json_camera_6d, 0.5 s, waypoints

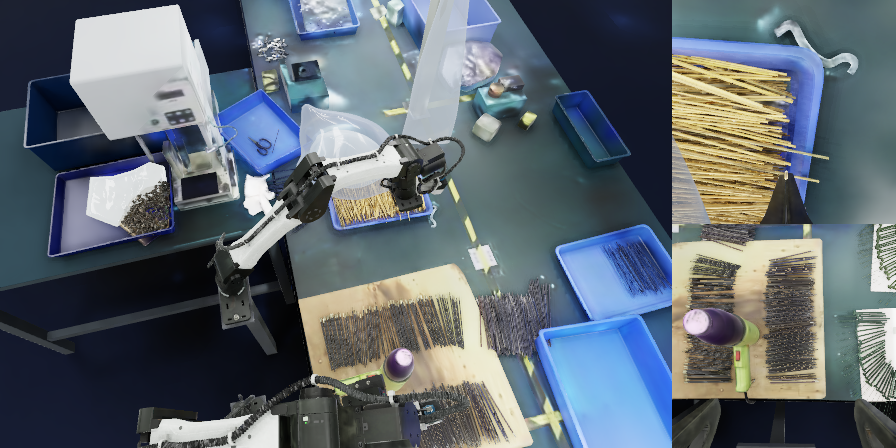R 87 332 711, 46 33 82, 22 86 -47, 93. L 192 -49 1200, 14 43 89, 27 85 -46, 0. Camera 1087, 0 -48 -88
{"right": {"position": [0.087, 0.332, 0.711], "rotation": [0.859, -0.397, -0.324, 0.220, 0.857, -0.466], "gripper": 0.093}, "left": {"position": [0.192, -0.049, 1.200], "rotation": [0.951, -0.308, 0.001, 0.275, 0.847, -0.456], "gripper": 0.000}}

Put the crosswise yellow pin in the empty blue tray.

{"right": {"position": [0.087, 0.332, 0.711], "rotation": [0.859, -0.396, -0.324, 0.220, 0.857, -0.466], "gripper": 0.094}, "left": {"position": [0.193, -0.057, 1.187], "rotation": [0.947, -0.321, -0.004, 0.283, 0.842, -0.459], "gripper": 0.000}}
